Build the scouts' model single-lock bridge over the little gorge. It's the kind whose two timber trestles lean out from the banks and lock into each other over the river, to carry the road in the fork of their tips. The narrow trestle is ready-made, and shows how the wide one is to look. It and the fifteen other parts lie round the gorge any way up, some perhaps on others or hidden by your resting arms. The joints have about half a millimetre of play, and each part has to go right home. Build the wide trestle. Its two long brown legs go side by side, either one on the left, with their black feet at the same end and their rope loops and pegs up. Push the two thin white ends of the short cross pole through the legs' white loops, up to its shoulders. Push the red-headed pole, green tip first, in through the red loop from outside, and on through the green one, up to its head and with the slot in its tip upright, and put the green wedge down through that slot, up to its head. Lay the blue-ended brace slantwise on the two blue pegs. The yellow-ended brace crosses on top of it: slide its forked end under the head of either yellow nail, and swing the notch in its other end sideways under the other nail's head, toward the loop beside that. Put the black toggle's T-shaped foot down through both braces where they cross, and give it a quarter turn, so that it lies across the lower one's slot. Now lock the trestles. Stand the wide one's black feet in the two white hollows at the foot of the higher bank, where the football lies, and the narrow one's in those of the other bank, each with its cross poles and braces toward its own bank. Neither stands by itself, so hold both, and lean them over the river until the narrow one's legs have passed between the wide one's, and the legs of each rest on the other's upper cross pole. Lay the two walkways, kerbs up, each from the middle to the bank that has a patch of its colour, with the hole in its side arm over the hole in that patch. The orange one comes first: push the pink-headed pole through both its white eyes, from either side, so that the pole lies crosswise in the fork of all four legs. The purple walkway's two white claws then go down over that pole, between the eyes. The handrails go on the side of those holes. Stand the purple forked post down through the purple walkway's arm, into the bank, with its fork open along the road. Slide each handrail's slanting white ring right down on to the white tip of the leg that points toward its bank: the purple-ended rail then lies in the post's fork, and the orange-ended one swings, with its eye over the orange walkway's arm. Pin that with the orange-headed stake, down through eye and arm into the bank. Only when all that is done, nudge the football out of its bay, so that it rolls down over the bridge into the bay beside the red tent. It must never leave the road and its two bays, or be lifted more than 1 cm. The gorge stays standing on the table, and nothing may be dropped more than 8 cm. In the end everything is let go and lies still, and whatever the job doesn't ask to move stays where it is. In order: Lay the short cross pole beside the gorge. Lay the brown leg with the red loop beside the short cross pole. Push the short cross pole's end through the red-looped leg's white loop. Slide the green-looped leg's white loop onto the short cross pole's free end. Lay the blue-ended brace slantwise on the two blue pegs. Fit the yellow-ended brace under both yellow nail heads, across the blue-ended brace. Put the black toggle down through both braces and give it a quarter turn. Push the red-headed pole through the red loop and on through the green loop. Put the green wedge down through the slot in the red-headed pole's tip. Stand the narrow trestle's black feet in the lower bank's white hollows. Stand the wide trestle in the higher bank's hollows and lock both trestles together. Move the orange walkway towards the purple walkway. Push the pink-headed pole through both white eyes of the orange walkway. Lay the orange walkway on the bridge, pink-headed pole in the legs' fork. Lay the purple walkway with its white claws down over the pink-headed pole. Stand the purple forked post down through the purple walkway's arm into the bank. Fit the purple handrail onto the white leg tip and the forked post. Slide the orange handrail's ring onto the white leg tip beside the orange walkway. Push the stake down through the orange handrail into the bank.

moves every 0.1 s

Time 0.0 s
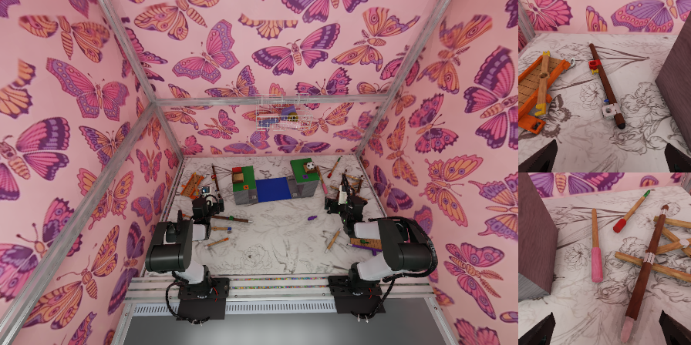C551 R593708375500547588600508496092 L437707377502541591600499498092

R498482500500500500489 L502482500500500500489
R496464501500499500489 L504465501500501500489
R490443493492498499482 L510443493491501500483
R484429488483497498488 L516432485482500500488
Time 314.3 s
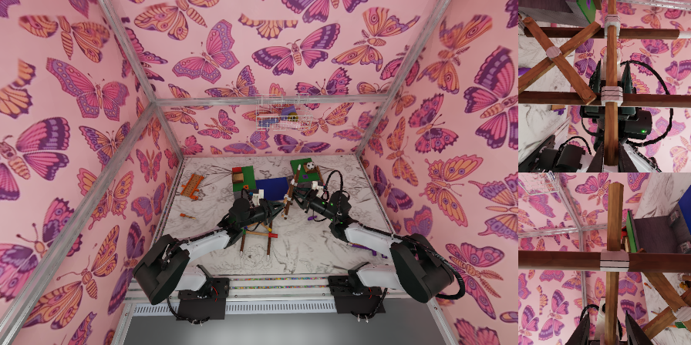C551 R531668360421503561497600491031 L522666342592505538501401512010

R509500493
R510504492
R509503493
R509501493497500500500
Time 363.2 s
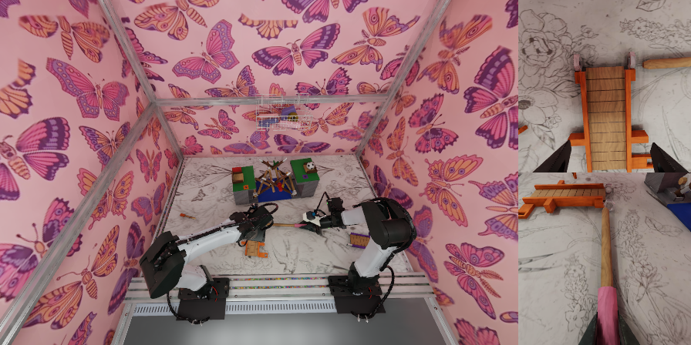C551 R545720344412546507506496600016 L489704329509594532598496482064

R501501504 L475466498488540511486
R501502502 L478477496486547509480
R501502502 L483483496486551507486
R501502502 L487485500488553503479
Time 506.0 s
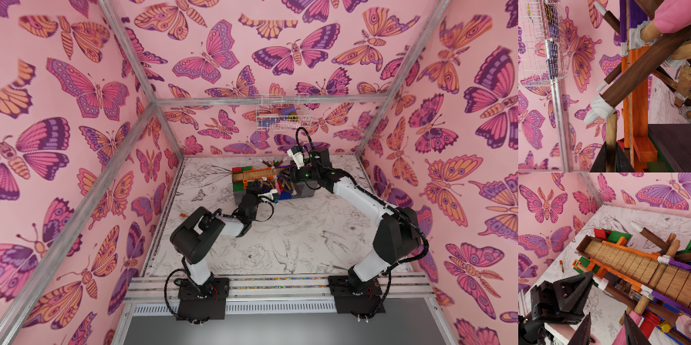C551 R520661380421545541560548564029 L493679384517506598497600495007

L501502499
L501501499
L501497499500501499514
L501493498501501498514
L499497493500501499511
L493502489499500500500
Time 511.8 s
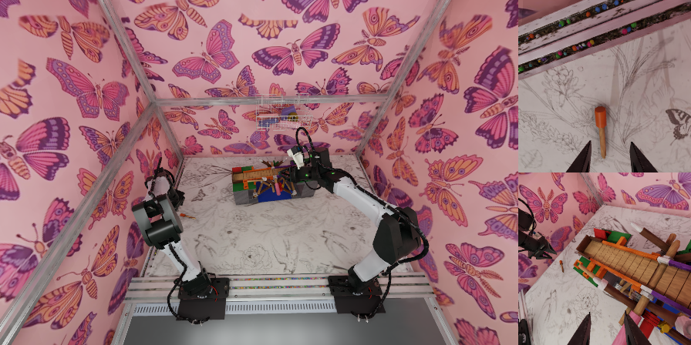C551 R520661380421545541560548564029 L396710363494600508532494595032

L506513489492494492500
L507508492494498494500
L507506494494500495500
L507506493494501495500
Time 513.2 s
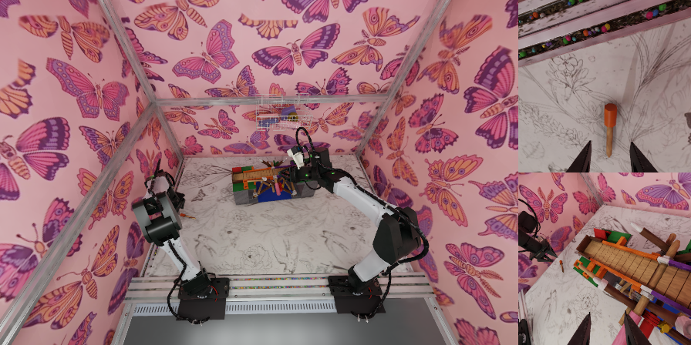C551 R520661380421545541560548564029 L397712360500600501528499596032

L500515497499500500500
L500521497
L500525497
L499523498
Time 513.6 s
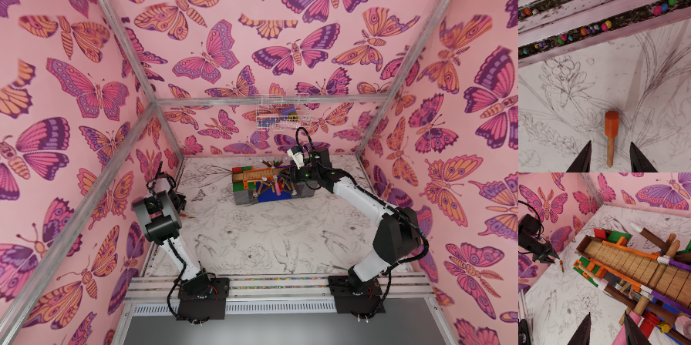C551 R520661380421545541560548564029 L398717360501600500528500596032

L498516499
L498513500
L499513499
L500515498
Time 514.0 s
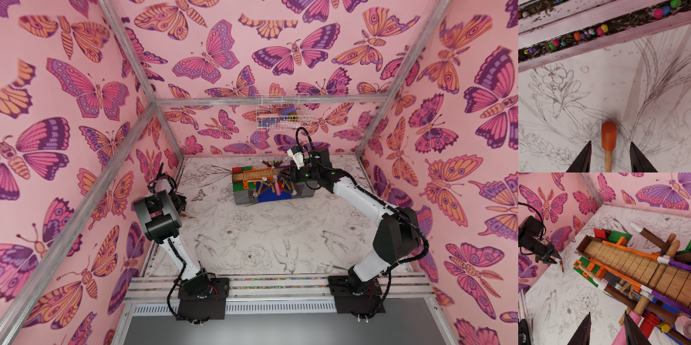C551 R520661380421545541560548564029 L397719361500600501528499596032

L501516497
L500515498500499500500
L499513500
L499510500
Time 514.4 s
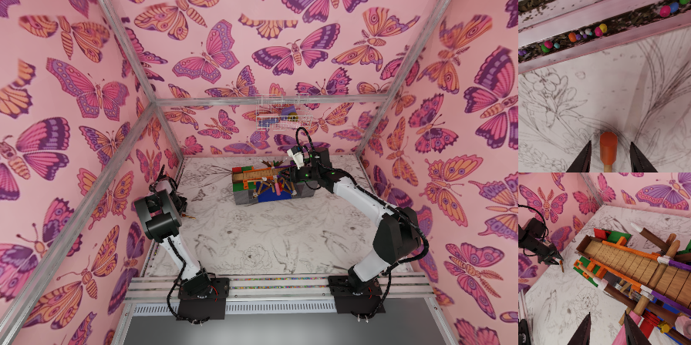C551 R520661380421545541560548564029 L397722361500600501528499596032

L500508499
L500506498
L500505497
L500505497
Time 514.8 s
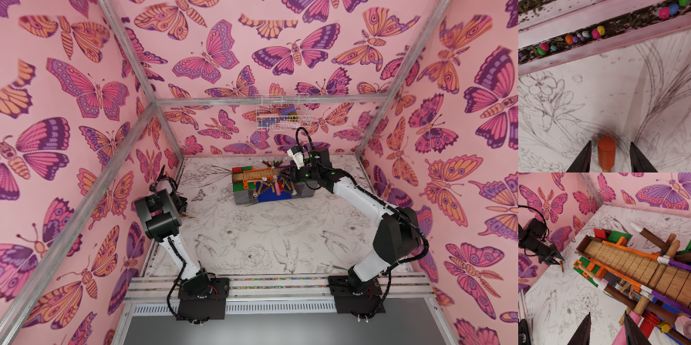C551 R520661380421545541560548564029 L397723361500600501528499596032

L500505497
L501504497
L501504497
L501504497
L501504497
L501504497
L501503498
L501503497
L501503497
L501503498
L501503498
L501503498
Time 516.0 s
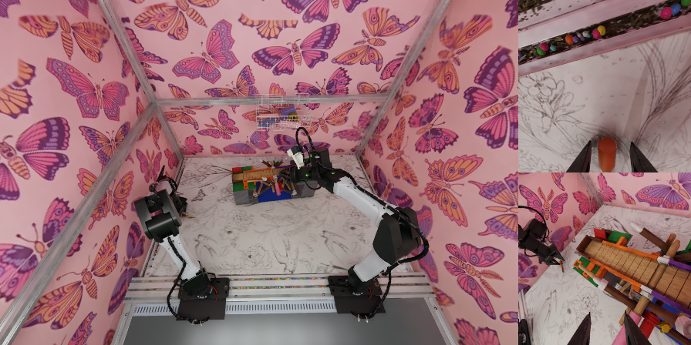C551 R520661380421545541560548564029 L397723361501600502528498596032

L501503498500500500467
L501503498500500500467
L501503497499500500486
L501503497499500500487
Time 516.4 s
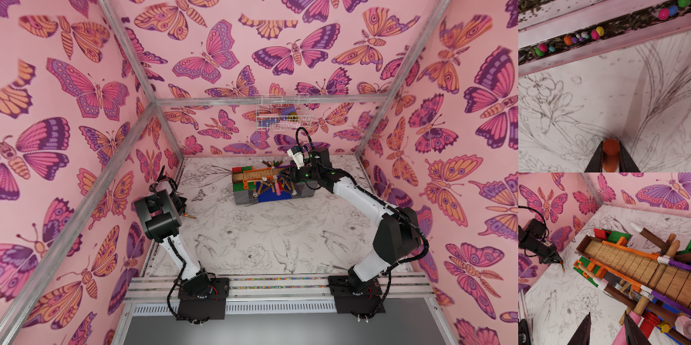C551 R520661380421545541560548564029 L397723361500600503528497596013

L501503497499500500487
L501503497499500500487
L500494499500500500490
L499485501501499501490
L499477500
L499469500
L500464499500500500490
L499461501
L498465502
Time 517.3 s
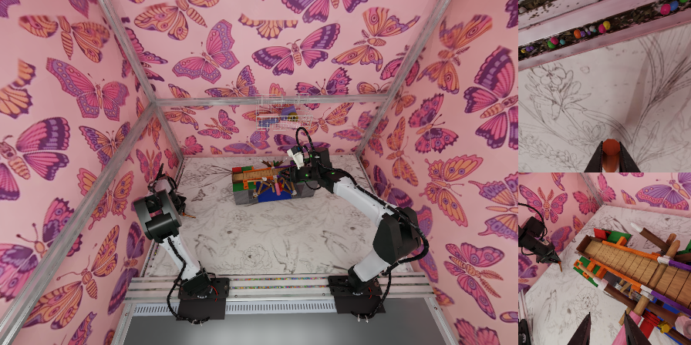C551 R520661380421545541560548564029 L397720360502600500528500596013

L499471501
L498476502
L497478504503500502490
L497478505503500502490
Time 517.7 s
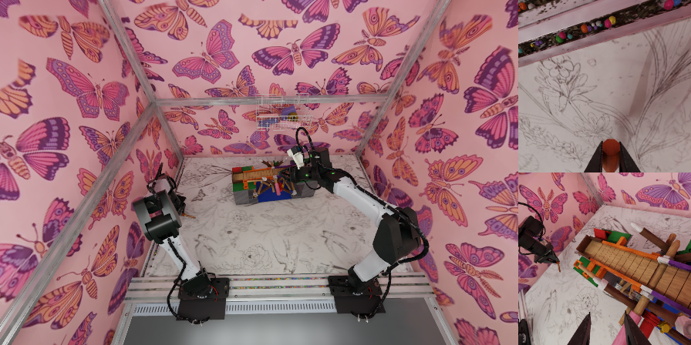C551 R520661380421545541560548564029 L398718359502600499528501596013

L496478506503500502490
L497481505504500502490
L498487503
L500495500
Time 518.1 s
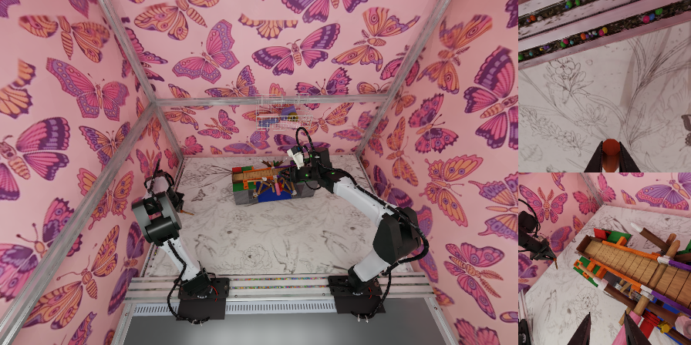C551 R520661380421545541560548564029 L397712361500600502528498596013

hold
L500503500
L499503501
L499503501
L500503501
L500503501
L500503501
L500503501
L500503501
L500503501
R490508491501503499500 L500493502
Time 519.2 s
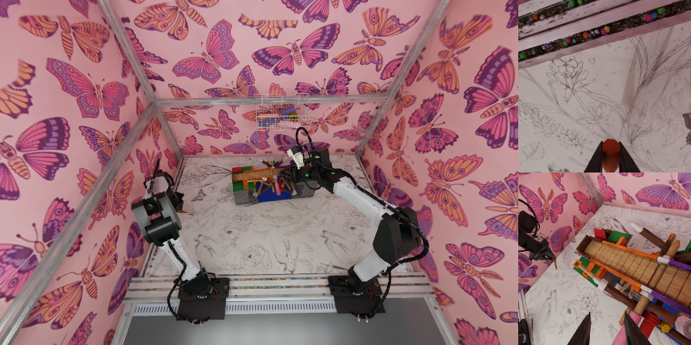C551 R520662380421545542560548564029 L397712361501600502527498596013

R479516482501506498500 L499483502501500501490
R470522473503510498500 L504469502501502501490
R469519475505514500500 L510460499500503501490
R478510485507516502500 L524456496504513508490
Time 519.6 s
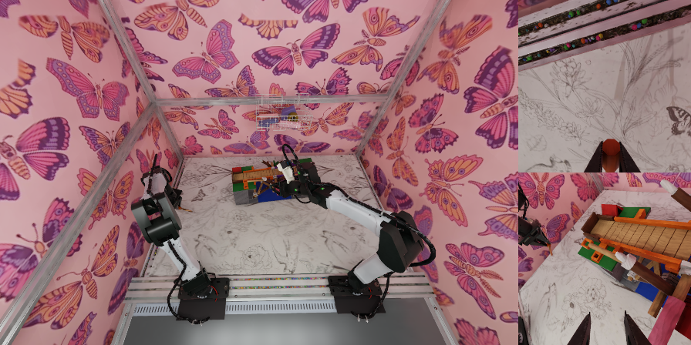C551 R509672367424549543564546561029 L396706363499600504528496596013

R485501496508517504500 L537454495508522515490
R495492506507514505500 L544455503514529522490
R501489511506511504500 L540459515519532526490
R504488512505508504500 L532466528523531529490
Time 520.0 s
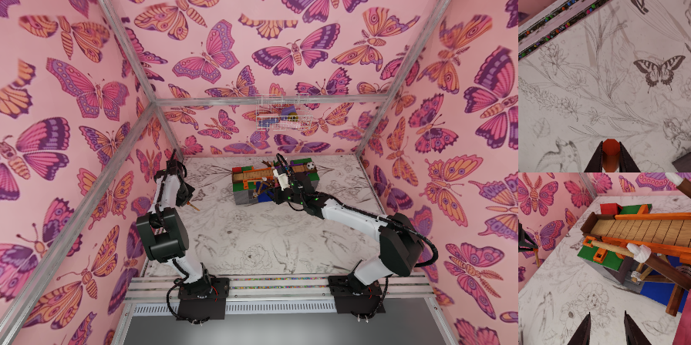C551 R506673365428546552570544557029 L412693363485597520556491582013

R504490509504505503500 L530469535525529530490
R503492506503504502500 L533465540528528530490
R503493505502503502500 L537458543532527530490
R502495503 L543450543537525529490
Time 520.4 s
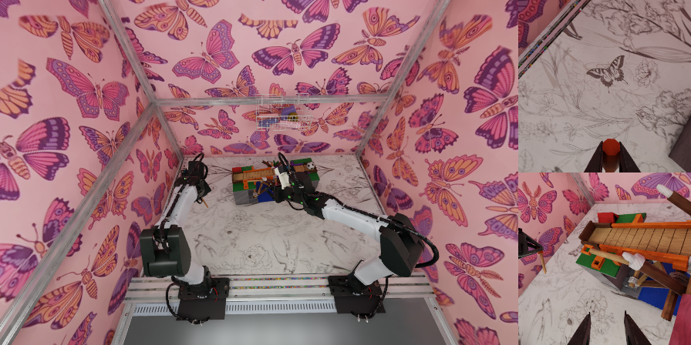C551 R506672366429544555571544555029 L427687371474584548582493557013

R501497502 L548444541540524527490
L551440536541520524490
L552436531542517520490
L545439524539512515490
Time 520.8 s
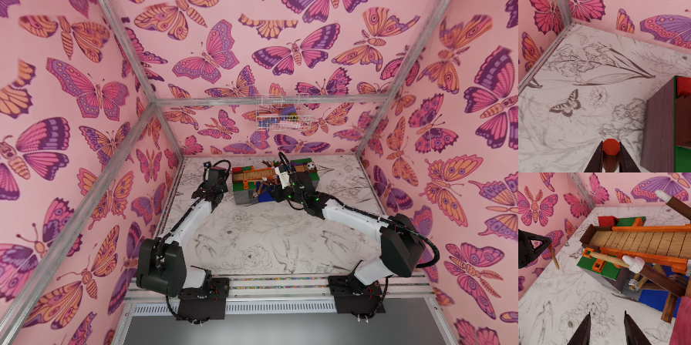C551 R506671366429543556570544555029 L446677379477559577595498530013

L538442517536508511490
L529447511532505507490
L526450507529503504490
L523458504525503503490
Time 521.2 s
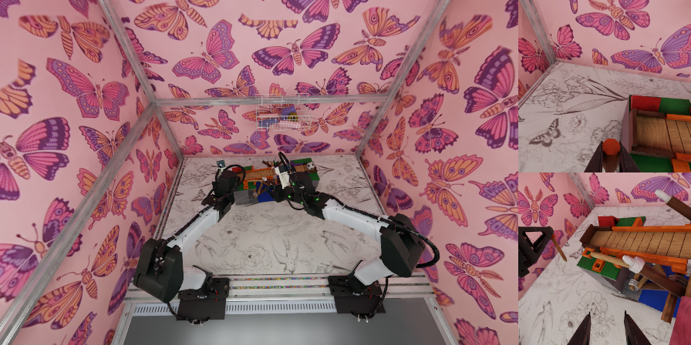C551 R506671366429543556570545555029 L458669382482539590598501520013

L522463503522502502490
L520467501520502501490
L519467500520501499490
L518470499519501498490
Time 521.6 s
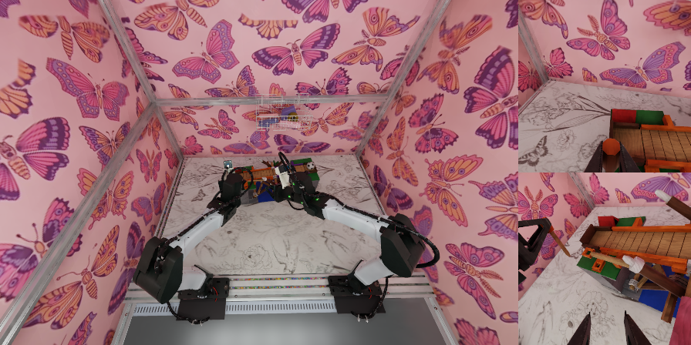C551 R506671366429543556570545555029 L465663383485526596599500515013

L518473498518501498490
L518476498516501498490
L518478498516501498490
L517480499515501497490
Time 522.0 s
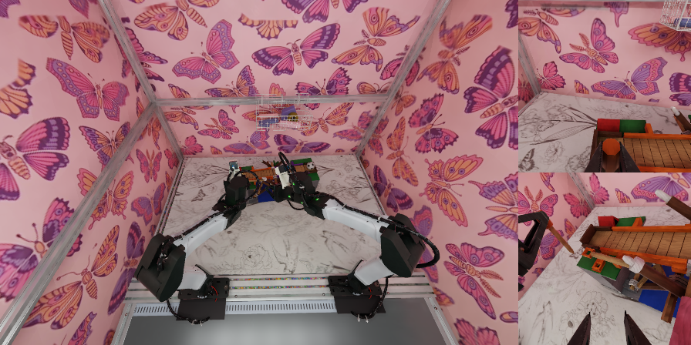C551 R506671366429543556570545555029 L472660382489516598599499512013

L517483499514501497490
L514484500513501496490
L512486501512500496490
L509486500511500496490
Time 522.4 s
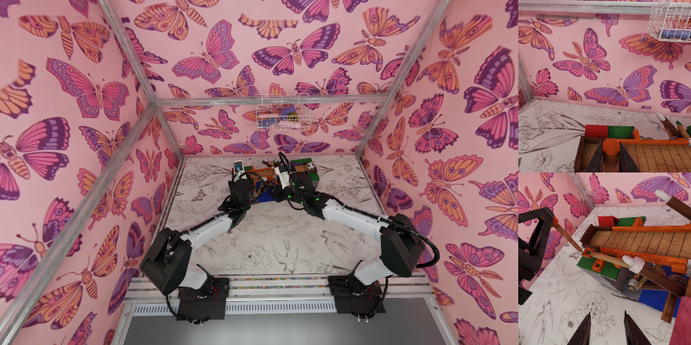C551 R506671366429543556570545555029 L477659383491509599600498510013

L507486500510500496490
L504486498508500497490
L502487497507500497490
L502489497506500497490
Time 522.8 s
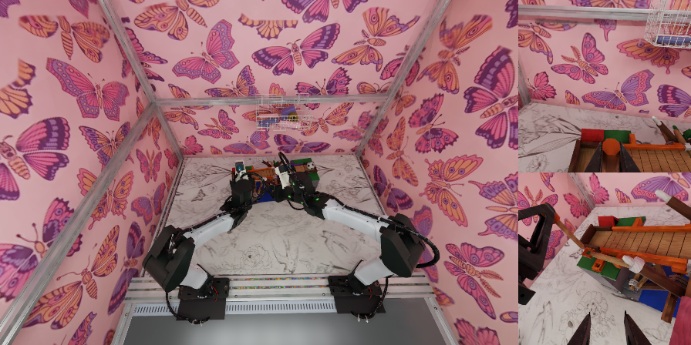C551 R506671366429543556570545555029 L478658384491506599599497509013

L502490497506500497490
L501490497506500497490
L501491497505500498490
L501493497504500498490
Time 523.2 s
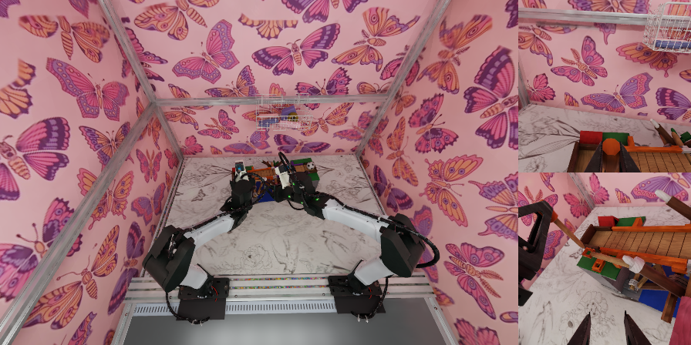C551 R506671366429543556570545555029 L478657384491504600599495509013

L500494498503500499490
L500495499
L499497499
L500498500
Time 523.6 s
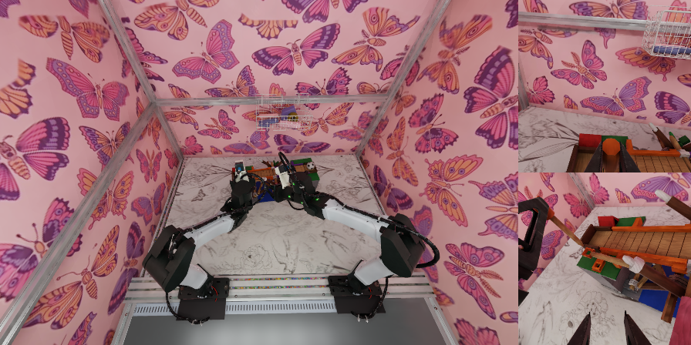C551 R506671366429543556570545555029 L478656383491502600599494509013

hold
hold
L502499500
L503498501
L503501500499500500490
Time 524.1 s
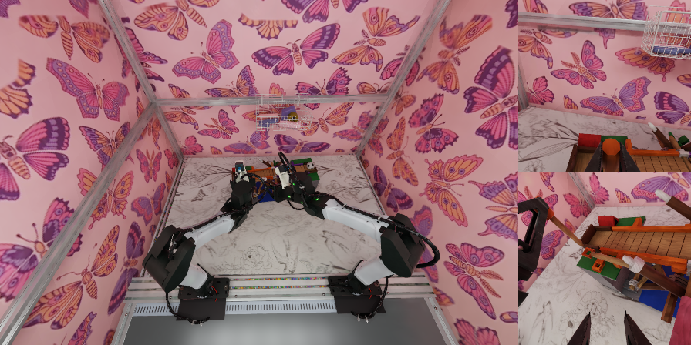C551 R506671366429543556570545555029 L479656383491501600599494509013

L503504500498500500490
L502507500497500501490
L502507500497500501490
L501507500497500501490
L501507501497500501490
L501507501497500501490
L501507501497500501490
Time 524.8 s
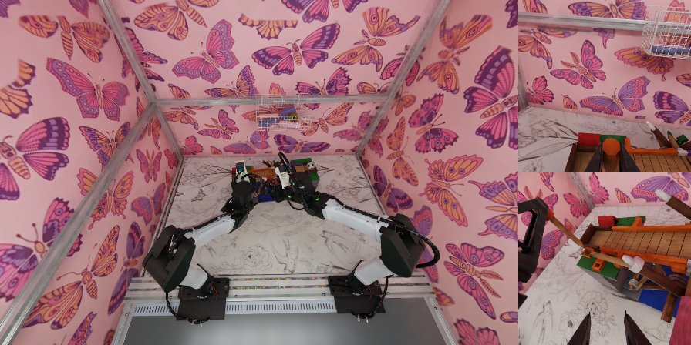C551 R506671366429543556571544555029 L479656383491502600599495509013

L501507501497500501490
L501506501
L501504501
L501502501
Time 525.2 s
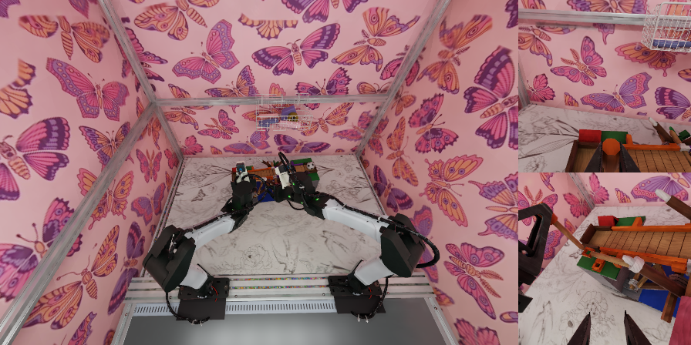C551 R506671366429543556571544555029 L479657383491504600600496509013

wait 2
L501497500
L500497500
L500497500
L500497501
L500497501
L500497501
L500497501
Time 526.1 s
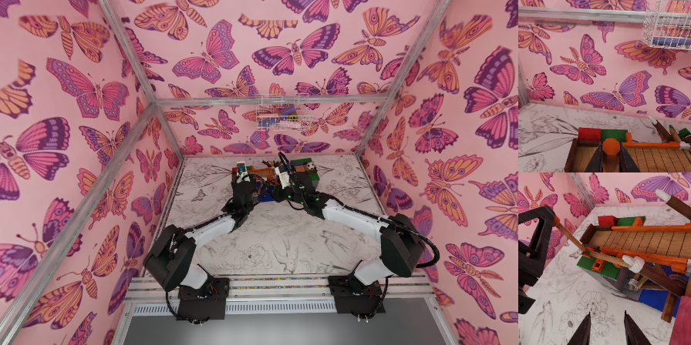C551 R506671366429543556571544555029 L479658383491505600600496509013

L500498500
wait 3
L500503500
L500506500
L500508500
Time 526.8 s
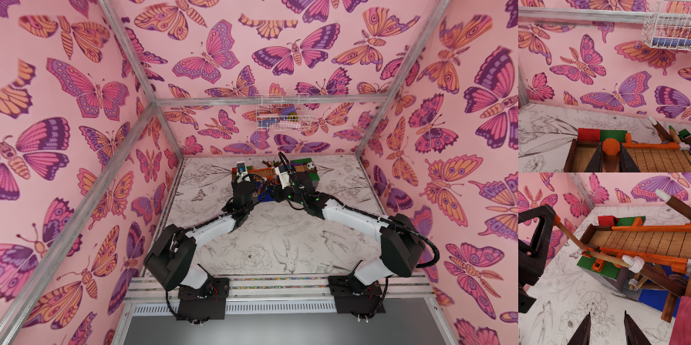C551 R506671366429543556571544555029 L480658383491504600600496509013

L500508500
L500510499
L499511498
L499513498
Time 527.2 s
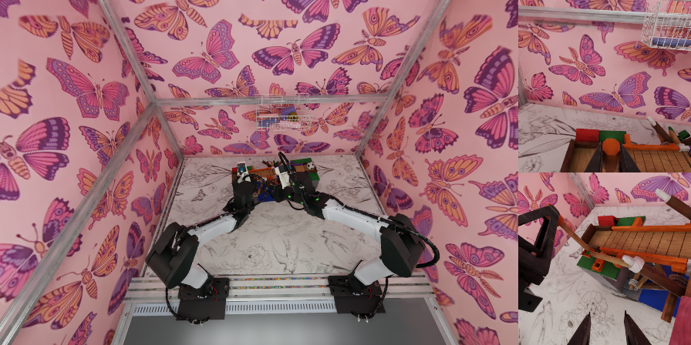C551 R506671366429543556571544555029 L480659384491504600599495509013

L499515497
L499515497
L499516497
L499515496
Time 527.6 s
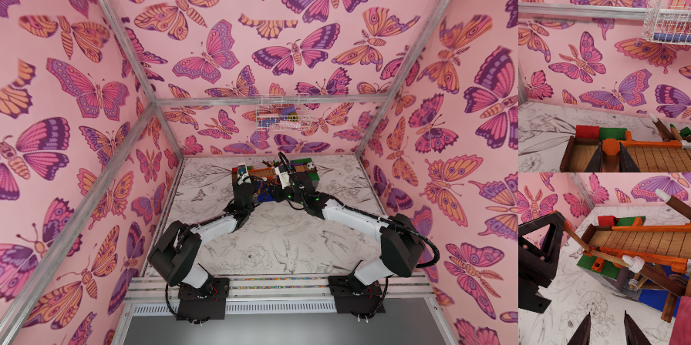C551 R506671366429543556571544555029 L480661384491504600599495509013

L499515495
L499515495
L499514495
L499514495
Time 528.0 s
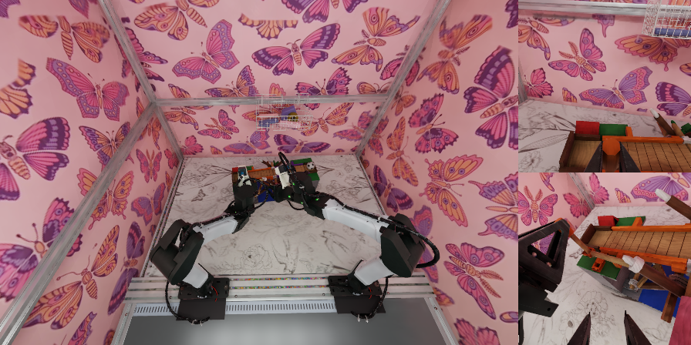C551 R506671366429543556571544555029 L480664383491504600599495509013

L499514494
L499512495
L499510496
L498508497
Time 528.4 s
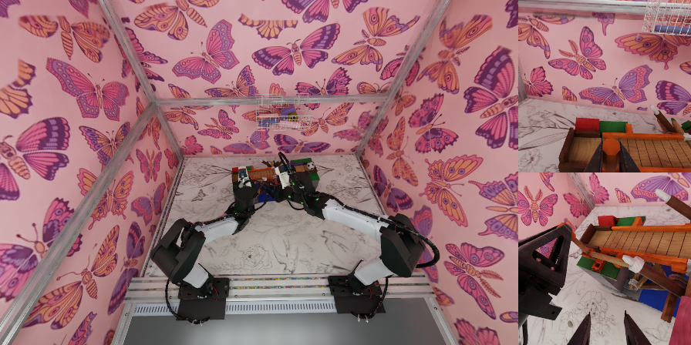C551 R506671366429543556571544555029 L480665383491503600599495509013

L498508497
L499508496
L499509496
L499507497
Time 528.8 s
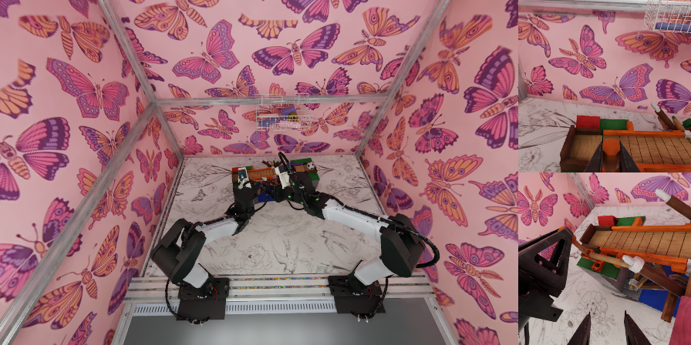C551 R506671366429543556571544555029 L480667382491504600599496509013

L499504499
L500501500
hold
hold
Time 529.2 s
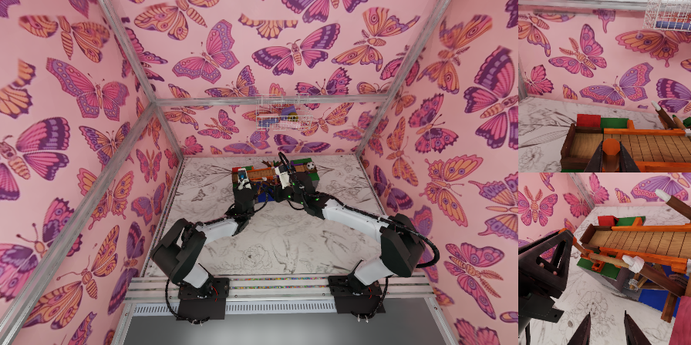C551 R506671366429543556571544555029 L480667382491504600599496509013

hold
L500502499
L500504499
L500506499
L501507499
L501507499
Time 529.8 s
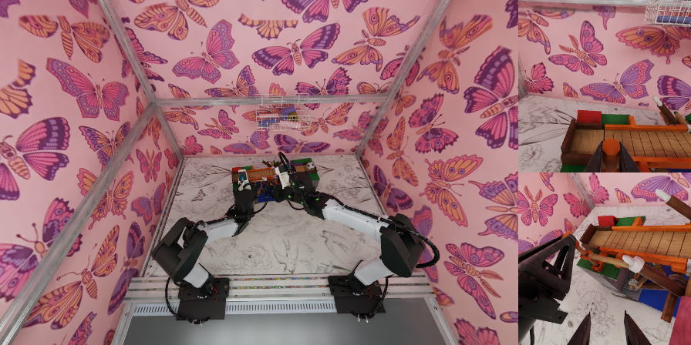C551 R506671366429543556571544555029 L480670382491505599600496509013

L501506500
L501505500
L501505500
L500506500
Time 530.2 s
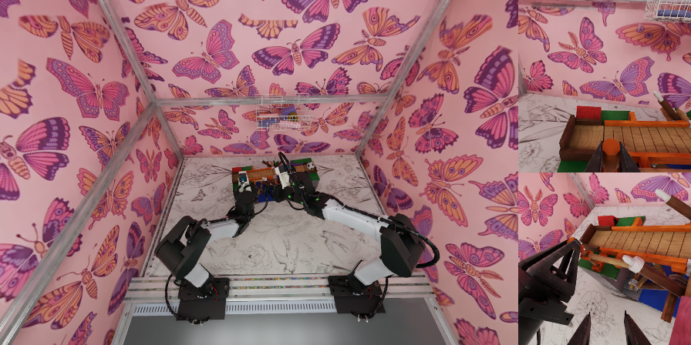C551 R506671366429543556571544555029 L480672382491505599600496509013

L500505500
L501506500
L501508500
L501506500
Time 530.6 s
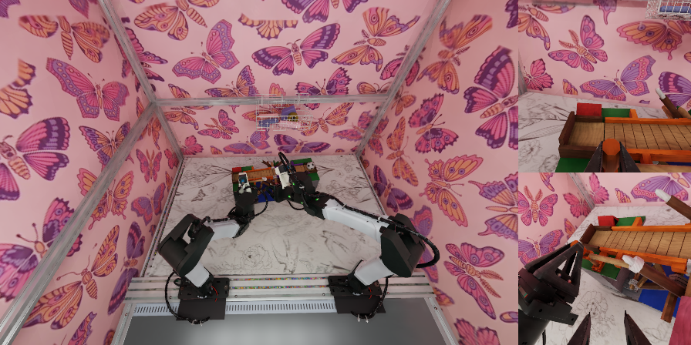C551 R506671366429543556571544555029 L480674382490504599599496510013

L501502499
L500501499
hold
L500498499500500500514
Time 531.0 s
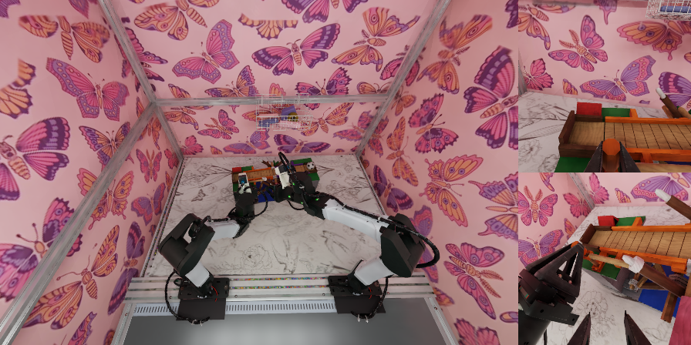C551 R506671366429543556571544555029 L480674382490504599599495510013

L500494499501500499514
L500495495501500499512
L501495491
L502494484
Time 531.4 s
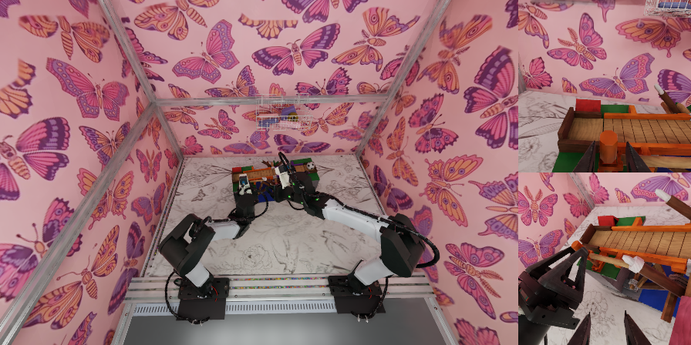C551 R506671366429543556571544555029 L480675380491505600600496509025

L501490479
L500487478502499498500
L498487480
L497490484
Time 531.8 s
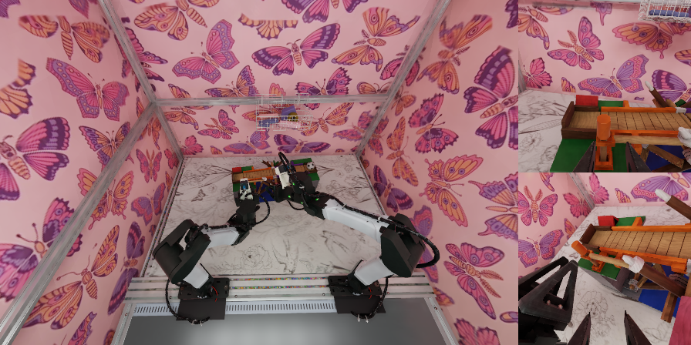C551 R506671366429543556571544555029 L482673374493503600600495508025

L496494487
L497496489
L497497490498498501500
L498498489
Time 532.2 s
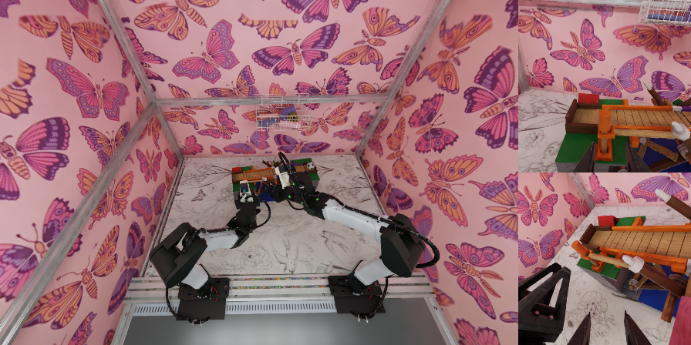C551 R506671366429543556571544555029 L482672371492503600599494508025

L498498489
L497500491
L497500494
L496499496
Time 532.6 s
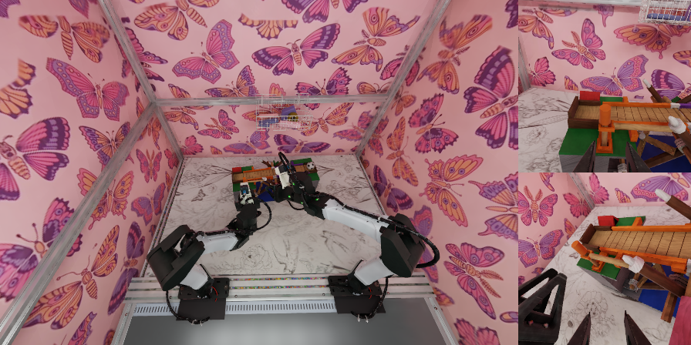C551 R506671366429543556571544555029 L482673369491503600599495509025

L497498497
L497498498
L497498498
L498499498
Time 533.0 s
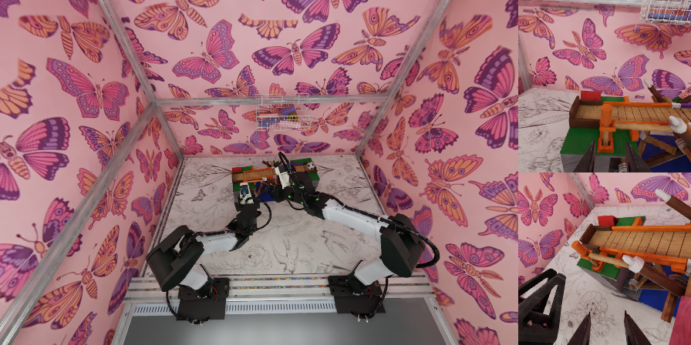C551 R506671366429543556571544555029 L482672368491503600599495509025

L498499498
hold
hold
hold
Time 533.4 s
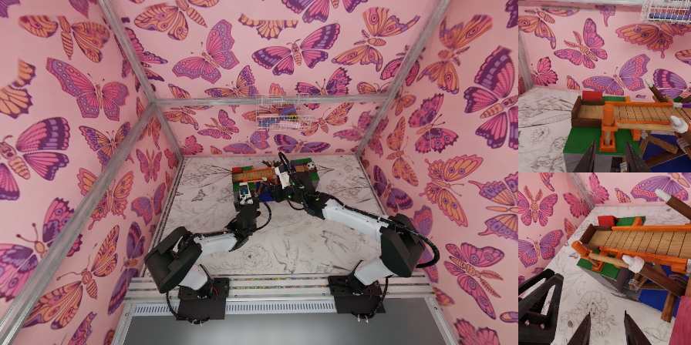C551 R506671366429543556571544555029 L482672368490504599599495510025

hold
hold
hold
R515494505505499494494
R528488511509498488494
